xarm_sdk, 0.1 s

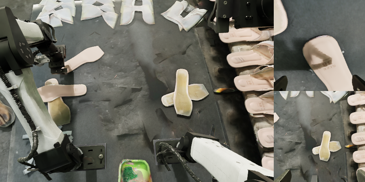R 268 -232 503, 47 -2 -88, 0 -100 2, 94. L 425 315 53, 4 1 -100, 99 11 4, 93. Camera 46 -8 749, 30 -5 -95, -6 -100 3
right.set_servo_cartesian([268.0, -232.1, 503.1, 178.6, -28.3, 0.4])
right.set_gripper_position(850)
left.set_servo_cartesian([425.0, 315.0, 52.9, 177.5, -0.6, 96.6])
left.set_gripper_position(843)

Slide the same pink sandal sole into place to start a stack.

right.set_servo_cartesian([268.0, -232.0, 503.2, 178.6, -28.3, 0.4])
left.set_servo_cartesian([442.9, 314.1, 80.0, 173.0, -4.0, 68.0])
left.set_gripper_position(850)
